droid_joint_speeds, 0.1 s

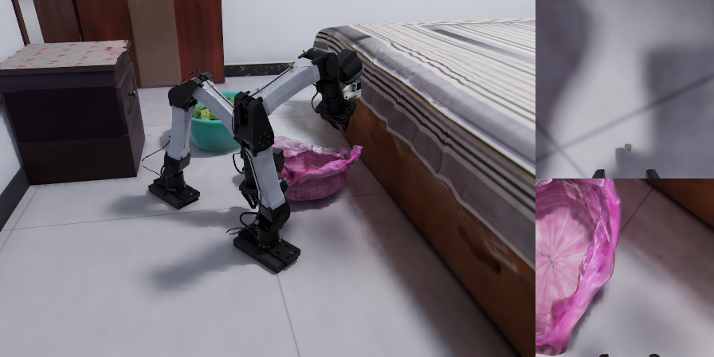R joints -13 76 98 -84 -7 -11, 272 -272 324, 48 1 -88, 0 -100 -1, 23. L joints -71 103 65 -50 -1 -5, 106 -68 41, 3 -1 -100, -92 -40 -2, 24. Camera -697 -878 797, 63 59 -50, 68 -73 0

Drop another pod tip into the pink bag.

[0.00, 0.00, 0.00, 0.00, 0.00, 0.00, 0.75, 0.00, -0.01, 0.01, -0.02, -0.01, -0.02, 0.75]
